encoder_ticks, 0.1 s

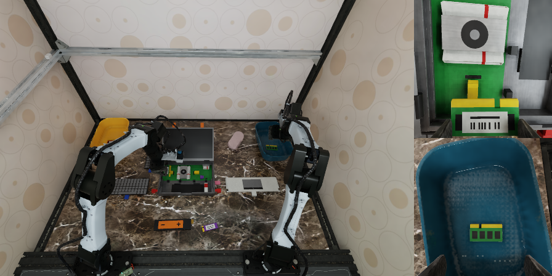R joints -14 125 108 -44 -4 -8, 527 -428 113, 48 -4 -88, -10 -100 -1, 75. L joints -21 120 95 -63 15 65, 366 119 69, -6 -25 -97, -100 -5 8, 59. Camera -129 -50 875, 65 -2 -76, -1 -100 2
1885,3473,3278,1548,1997,1960,75,1808,3415,3124,1337,2215,2790,59

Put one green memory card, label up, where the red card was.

1885,3494,3275,1537,2005,1961,76,1786,3438,3117,1399,2173,2806,53
